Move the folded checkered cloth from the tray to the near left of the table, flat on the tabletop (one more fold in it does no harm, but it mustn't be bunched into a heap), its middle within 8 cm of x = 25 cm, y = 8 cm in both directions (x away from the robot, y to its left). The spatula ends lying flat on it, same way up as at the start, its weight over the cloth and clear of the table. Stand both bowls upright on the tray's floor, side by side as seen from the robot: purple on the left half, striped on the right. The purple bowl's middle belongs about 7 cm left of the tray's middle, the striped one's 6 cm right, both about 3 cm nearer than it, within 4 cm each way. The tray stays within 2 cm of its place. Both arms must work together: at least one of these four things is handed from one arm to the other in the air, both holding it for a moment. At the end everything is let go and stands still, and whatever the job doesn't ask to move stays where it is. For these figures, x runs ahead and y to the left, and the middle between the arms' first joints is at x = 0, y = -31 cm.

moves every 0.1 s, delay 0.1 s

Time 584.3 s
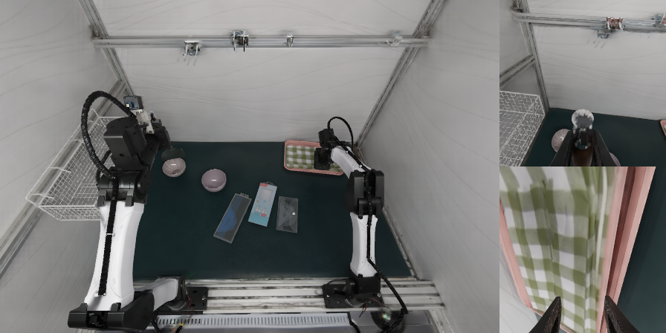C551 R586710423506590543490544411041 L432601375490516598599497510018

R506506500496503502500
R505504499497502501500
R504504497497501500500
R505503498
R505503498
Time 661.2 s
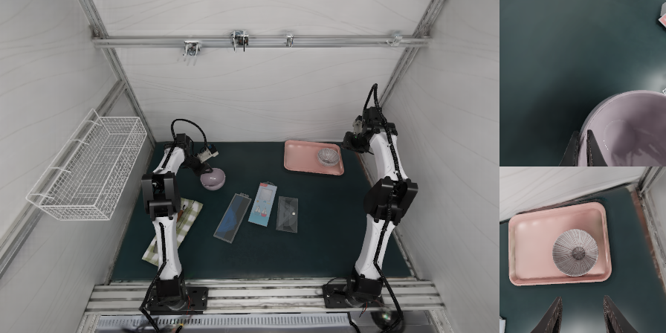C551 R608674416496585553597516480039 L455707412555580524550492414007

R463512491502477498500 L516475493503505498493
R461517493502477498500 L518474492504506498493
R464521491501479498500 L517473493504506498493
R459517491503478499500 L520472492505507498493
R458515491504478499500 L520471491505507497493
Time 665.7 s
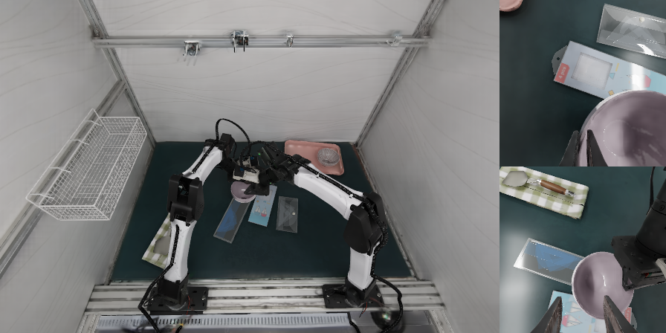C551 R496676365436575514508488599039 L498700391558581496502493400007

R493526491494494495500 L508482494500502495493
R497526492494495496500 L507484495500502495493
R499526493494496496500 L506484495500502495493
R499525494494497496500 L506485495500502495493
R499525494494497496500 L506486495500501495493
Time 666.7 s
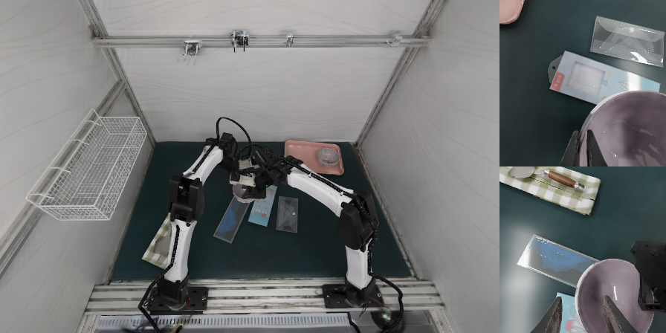C551 R494682364438578508503492600039 L500697389561579493500492400007

R501501498 L499495500
L499496500
L499497500
R500498500
R500497501
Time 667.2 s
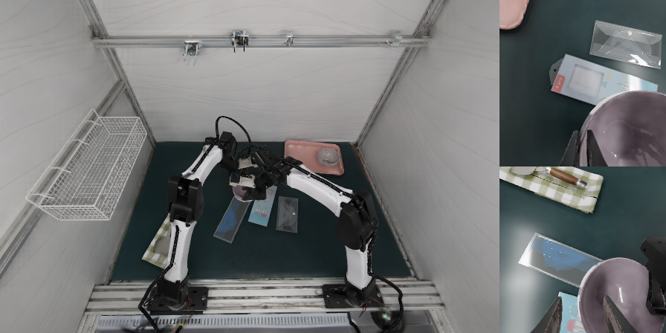C551 R494683363439579507502493600039 L500695389562578494500493400007

R500497501 L499503500
R500497501 L499503500
R500497501 L499503500
R500497501 L500503500
R500497501 L500503500
R500497501 L500502500
R500497501 L499503500
R500498501 L499502500
R500498501 L500502500
R500498501
R500497501
R500503501
R499509501
R498516501
R498521501
R497521501
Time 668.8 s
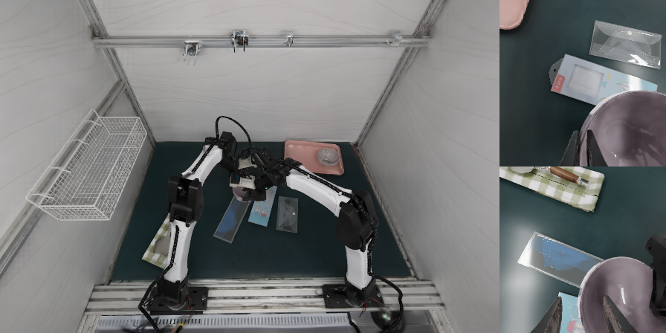C551 R494686363439579506502494600039 L500695389562578494499493400007

R496515502
R496513503
R496512503
R497515503
R498516502
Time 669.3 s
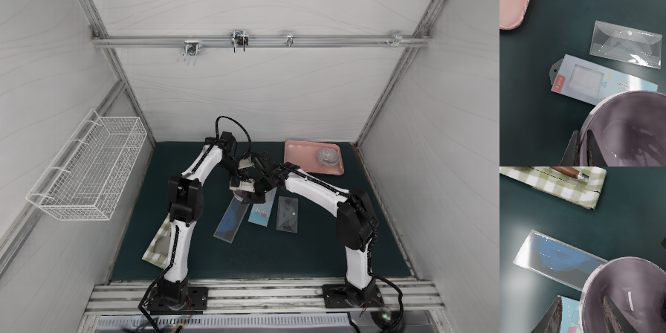C551 R493689363438578507502493600039 L500695389562578494499493400007

R498517502
R498519501
R498516502
R498514502
R499512502
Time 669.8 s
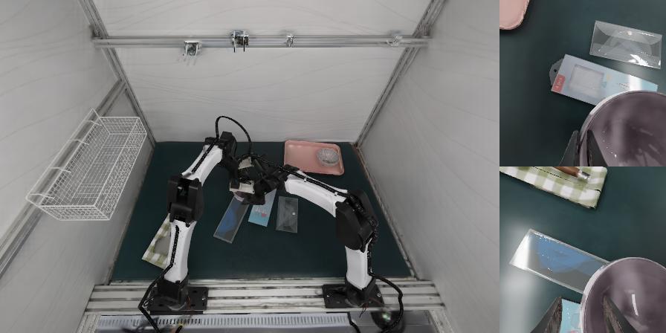C551 R493691363438578507502492600039 L500695389562578494499493400007

R499513502
R500513501
R500513501
R500511500
R500508501
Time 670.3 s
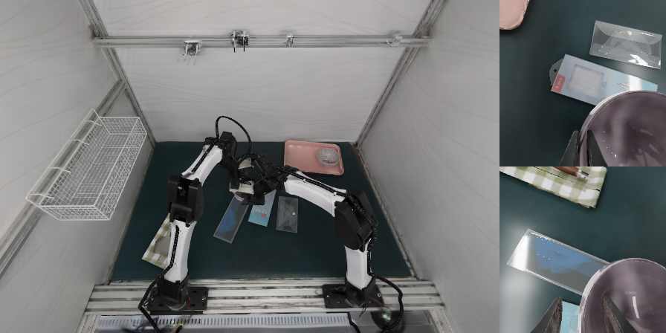C551 R492693363438578507502492600039 L500695389562578494499493400007

R500503501
hold
hold
hold
R500499500500500500461
R500499500500500500461
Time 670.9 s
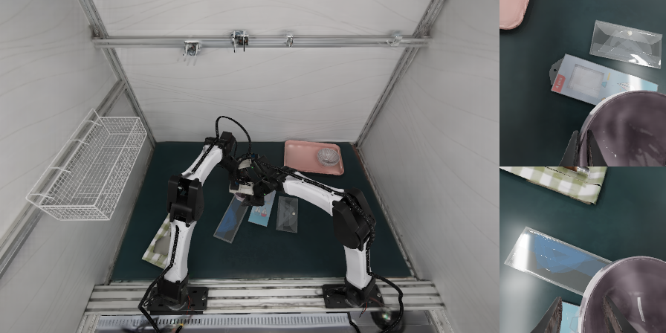C551 R492695363439579507502493600039 L500695389562578494499493400007

R500499500500500500483
R501498501500501501492 L498500502499497500493
R500497501500500501492 L498500502499497500493
R500498501500500501492 L498500502499497500493
R500497500 L498500501498497500493
R500497500 L498500501498497500493
R499497500 L498500501498497500493
R499497500 L498500501499497500493
R499497499 L498500501
R499497500 L498500502
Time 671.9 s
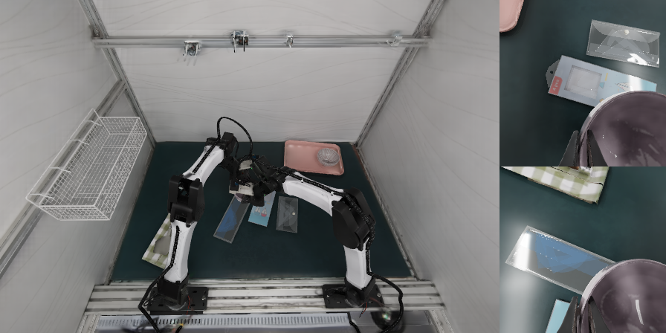C551 R492695362439579506501493600009 L501696388561579493497493400007

R499497502 L499499503
R499497502 L499498503
R499497502 L499499503
R499497502 L499499503
R499497502 L499499503
R499497502 L499499503
R499497501 L499499502
R499497501 L499499502
R499497502 L499499502
R499498502 L499499502
R499498501
R499498501
R499498501
R499498501
R499498501
R499498501
R499498501
R499498501
R500498501
R500498501 L500500501500500500533
R500498501 L500499501500500500533
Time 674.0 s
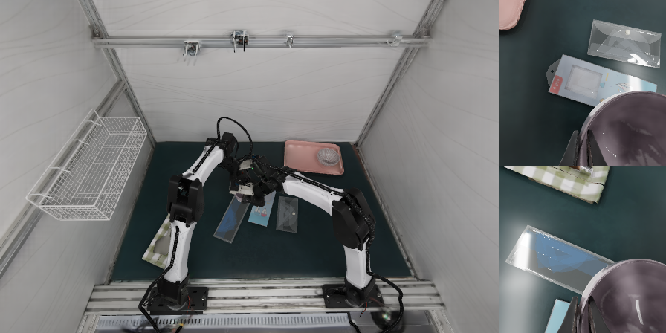C551 R492695363438578506502493600009 L501696388561579494500492400011

L501500498501503500524
R503501497501497498492 L507503490503510500500
R503501496501496498492 L510505487503512501500
R503501496501496498492 L509505488503511501500
R503501497501496498492 L506505491503510501500
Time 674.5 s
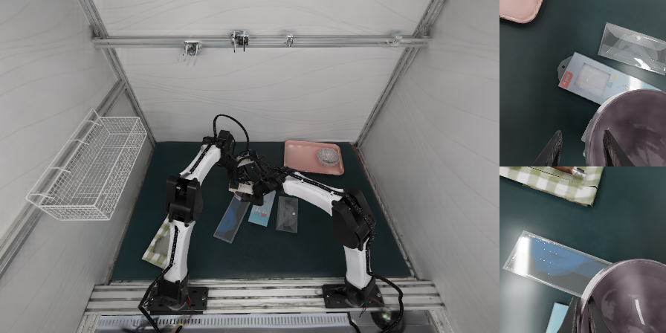C551 R492695364438578508505494600009 L499694391562578497508491401039

R502500497501497499492 L501504494502508500500
R501499498 L498495496502506500500
L498485498501504500500
L495471499501501500500
R500498500 L492463499
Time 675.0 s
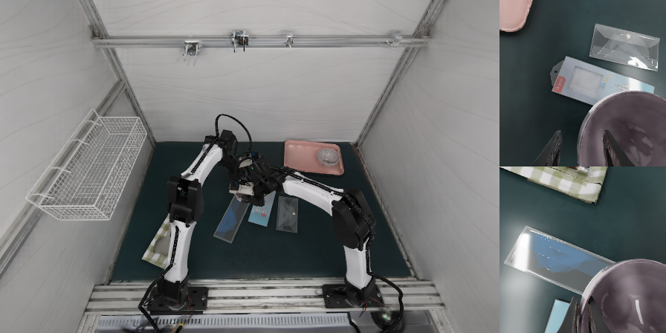C551 R493695363439579507502493600009 L501691389562579496500494400039

R499498500 L489467495499499500500
R499498500 L478474495499496501500
R499498500 L466482497499493501500
R499498500 L458479500501490500500
L466477501503492500500
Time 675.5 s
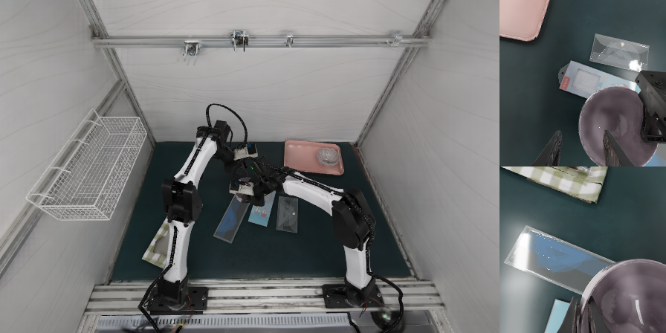C551 R493695363439579507502493600009 L495680389562578499504495400039

R505498506 L467476504506492499500
R511499513 L466481508506492499500
R514499516 L464486509506491500500
R521497525 L465487512506491500500
R524494530 L470488512506492500500
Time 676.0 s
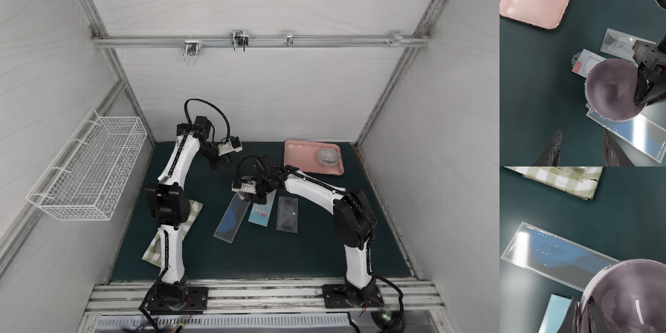C551 R496695366439579508503493600009 L481673391562578509516499401039

R526493533 L475488511507494500500
R519501524498498499492 L482491509506496500500
R520511521496499498492 L485492507505496500500
R522519520493500497492 L487492507505497500500
R526521525493502498492 L487493507505497500500
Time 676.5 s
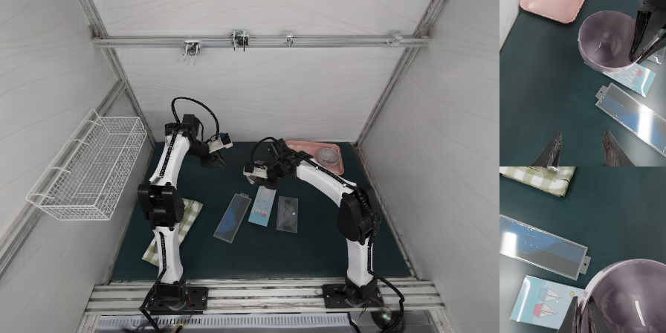C551 R506687378438577514506487599009 L474671394562577516523502403039

R522518522494502498492 L489493506505497500500
R523517525495505499492 L492493505504498500500
R522517525495506499492 L495493503504499500500
R524519530495508500492 L496493503504499500500
R519520524495507500492 L497493503504499500500
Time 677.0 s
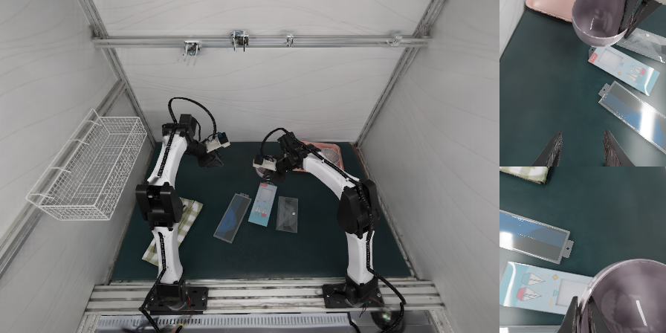C551 R516687388439578517513488598008 L471671395562577518525503403039

R522521527494509500492 L497493503504499500500
R522521529494511500492 L497494502503499500500
R524521534495514500492 L497497502
R521522528495512500492 L498500501
R524523531495514500492 L499502501
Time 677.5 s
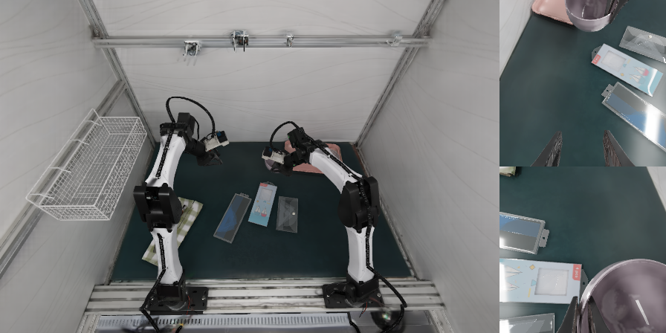C551 R526688398441577524525490596008 L471668396562576521525506403039

R524522535496515500492 L500502500
R528522541497518500492
R524521535498515499492
R525522535497516499492
R525522537497516499492
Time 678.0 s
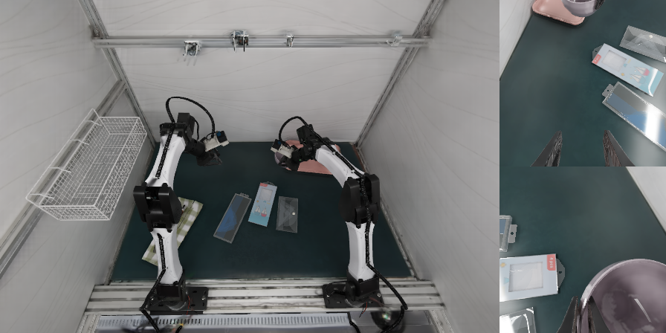C551 R536690408446577532541491591008 L470668396562576521525506403039

R529522541498518500492
R526523534497515499492
R528524534497516499492
R528524536497516499492
R530525539497518500492
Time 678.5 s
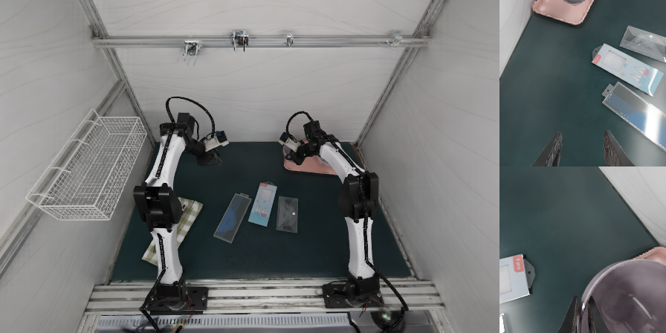C551 R545691419451577541556491582008 L470668396562576521525506403039

R527525531496515500492
R525534525495514499492
R519538520495511499492
R515541518496510499492
R511535516497507499492
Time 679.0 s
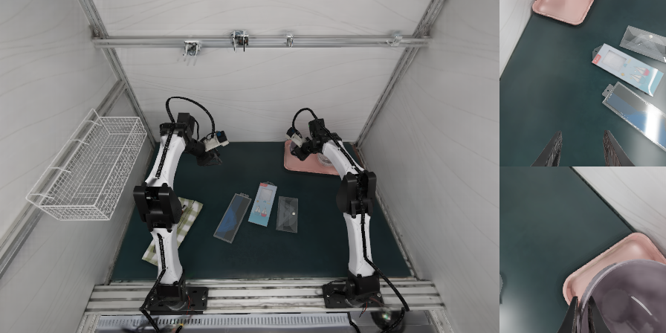C551 R553695428458577547567492573008 L470668396562576521525506403039

R509533514498506499492
R508532511499505499492
R506532510499504499492
R506534508498503499492
R506533507498503499492
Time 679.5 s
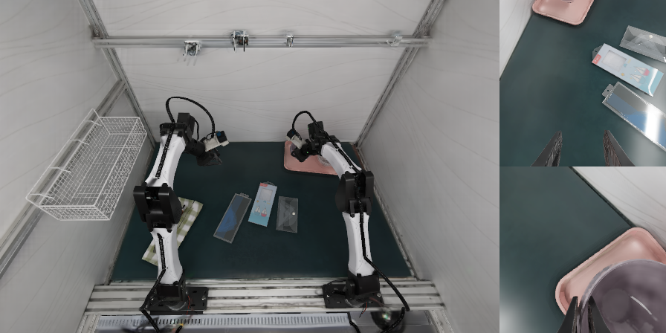C551 R555699430459577548570492571008 L470668396562576521525506403039

R506535507498503499492
R506538505497503499492
R506535504497503499492
R506533505497503499492
R506532505497503499492
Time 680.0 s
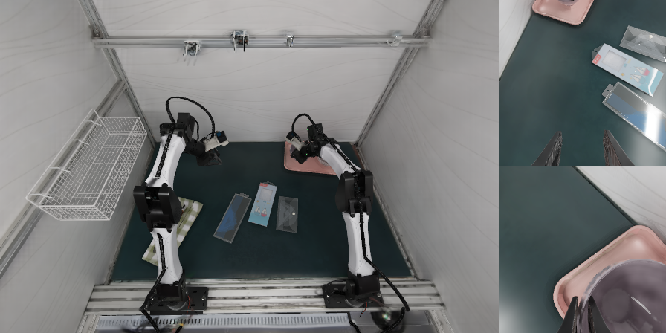C551 R554702430459577549570492571008 L470668396562576521525506403039

R506530506497503499492
R506530505497503499492
R506531504496503499492
R506531504496503499492
R506531504496503499492
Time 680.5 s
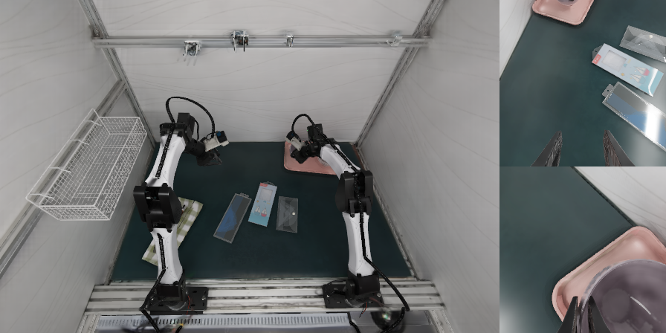C551 R554702431459577550570491571008 L470668396562576521525506403039

R506528502496503499492
R505517501497502499492
R502504501
R502500501
hold
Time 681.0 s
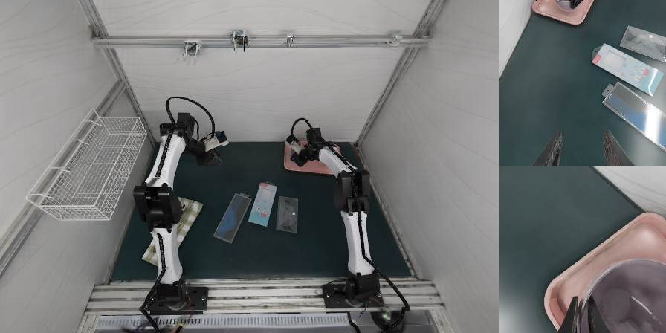C551 R556710431461579548571493570008 L470668396562576521525506403039

hold
R501500501500500500532
R501500501500500500532
R501500500500500500524
R499503497
R497504495
R497504495
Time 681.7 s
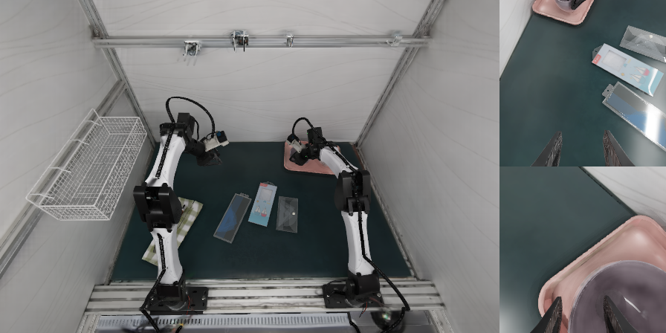C551 R557709433461578550572492569039 L470668396561576521525506403039

R497504495
R497504495
R498497495
R498489495
R499471493
R499451493
R500437481
R501430468
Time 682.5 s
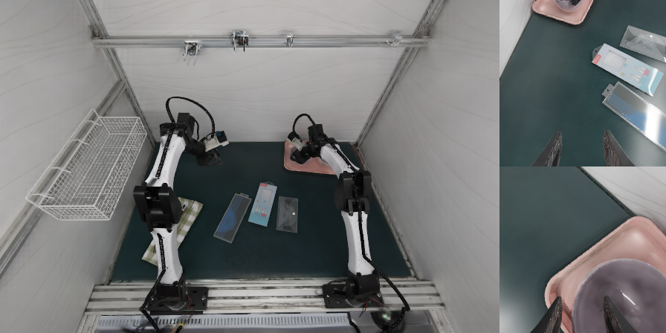C551 R557703432461579548572493569039 L470668396561576521525506403039

R501439461
R500447464
R499463471
R498478477
R498485483
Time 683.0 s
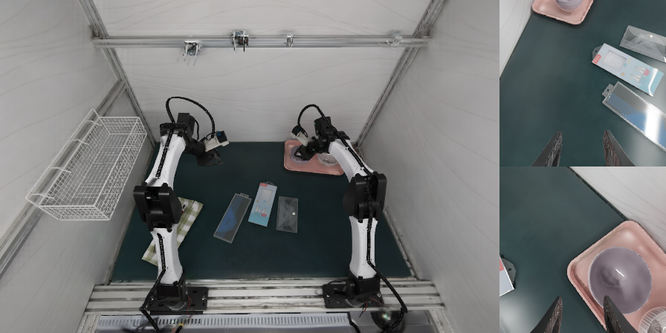C551 R558687421461579547572493569039 L470669396561576521525506403039

R498484486
R497480487503501501500
R497477487504501501500
R497474490506500501500
R497478494506500501500
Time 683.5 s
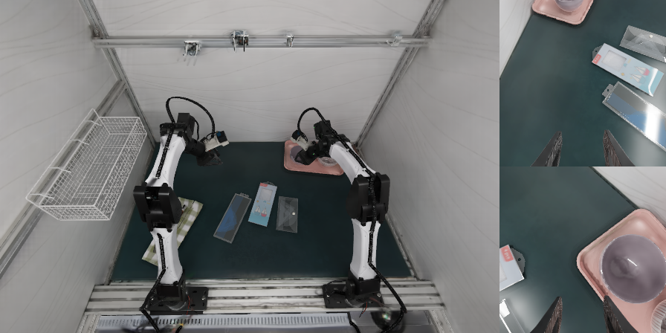C551 R558690416462581544572496570039 L470669396561576521525506403039

R497483497506500501500
R497484498505500501500
R497483498505500501500
R497480499505500501500
R497480499505501501500
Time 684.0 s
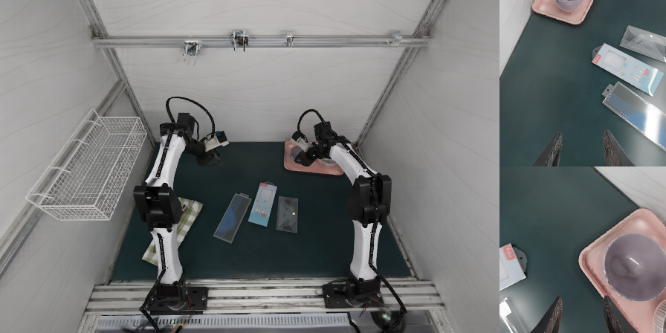C551 R557690415461581544572496570039 L470669396561576521525506403039

R497480499505501501500
R498480499505500501500
R498481499505500501500
R500486500503500500500
R500495500
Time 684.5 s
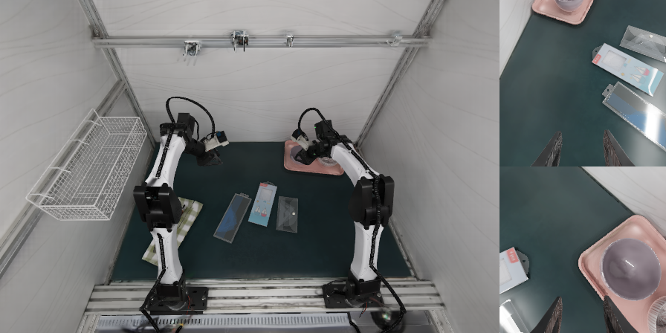C551 R557685414461579548572493569039 L470669396561576521525506403039

R500502500
R500504500
R500504500
R500503500
R500503500
R500503500
R500503500
R500503501
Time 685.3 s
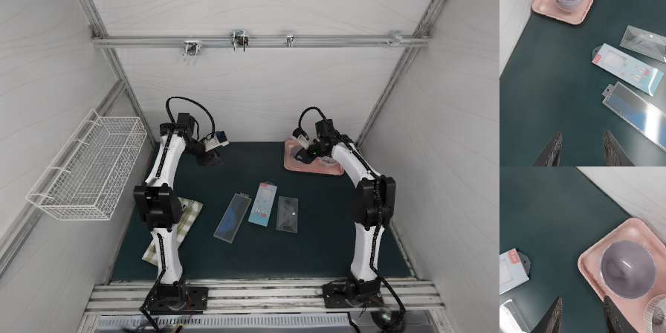C551 R557684414461578549572493569039 L470669396561576521525506403039

R500503501
R500503501
R500504501
R500505500
R500505500
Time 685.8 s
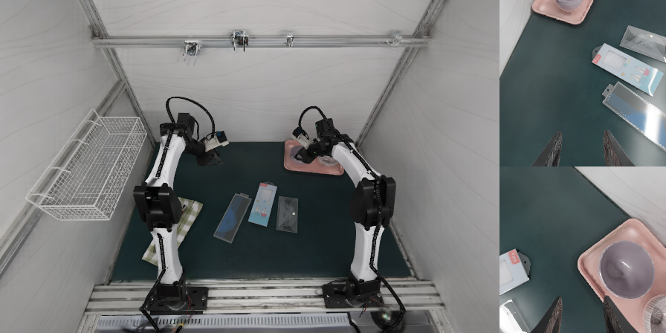C551 R557683414461578549572493569039 L470669396561576521525506403039

R500503500
R500502500
hold
hold
hold
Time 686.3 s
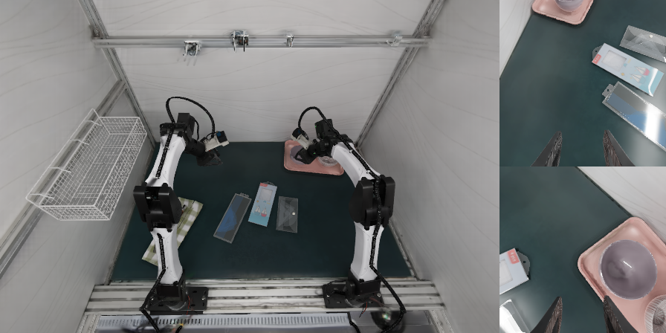C551 R557684414461579548572493569039 L470669396561576521525506403039

hold
hold
hold
hold
hold
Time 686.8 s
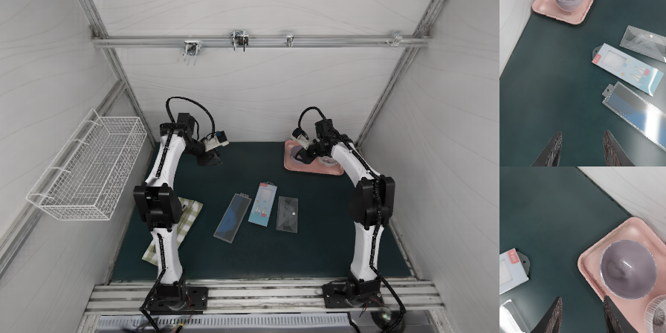C551 R557684414461579548572493569039 L470669396561576521525506403039

hold
hold
hold
hold
hold
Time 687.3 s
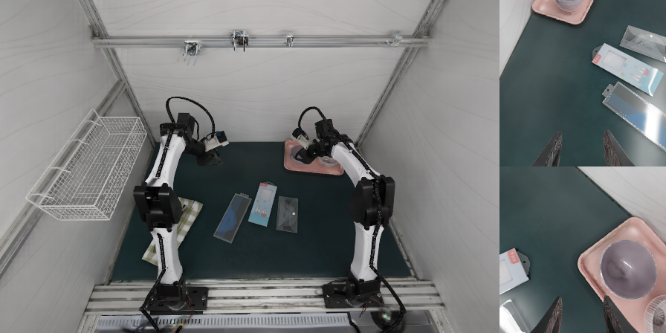C551 R557684414461579548572493569039 L470669396561576521525506403039

done
